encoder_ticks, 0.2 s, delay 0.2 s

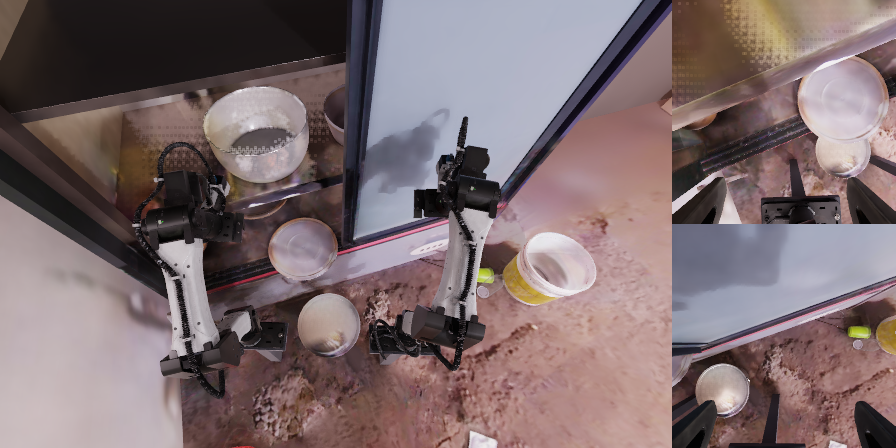R joints -13 76 99 -84 -6 -11, 272 -275 760, 49 -2 -87, -1 -100 1, 94. L joints 15 62 89 -89 8 16, 202 258 752, 50 -2 -87, -6 -100 -2, 80. Camera -173 -33 1393, 52 2 -85, 3 -100 0
1904,2912,3173,1094,1984,1920,94,2220,2753,3064,1041,2143,2234,80

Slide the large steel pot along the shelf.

1904,2912,3173,1094,1984,1920,94,1997,2705,2980,1243,2031,2052,54
